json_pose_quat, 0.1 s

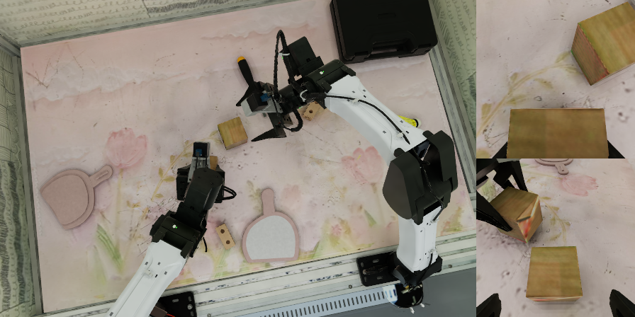R 408 -4 89, -17 85 -50, 98 19 -1, 91. L 319 122 58, 62 -16 -77, -26 -97 -1, 59. Camera 216 59 832, 14 -3 -99, -19 -98 0
{"right": {"position": [0.408, -0.004, 0.089], "rotation": [0.386, -0.554, -0.667, -0.315], "gripper": 0.091}, "left": {"position": [0.319, 0.122, 0.058], "rotation": [0.040, 0.933, -0.123, 0.337], "gripper": 0.059}}

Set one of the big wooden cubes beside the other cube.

{"right": {"position": [0.409, 0.007, 0.080], "rotation": [0.385, -0.554, -0.667, -0.314]}, "left": {"position": [0.318, 0.123, 0.046], "rotation": [0.041, 0.933, -0.123, 0.336], "gripper": 0.018}}
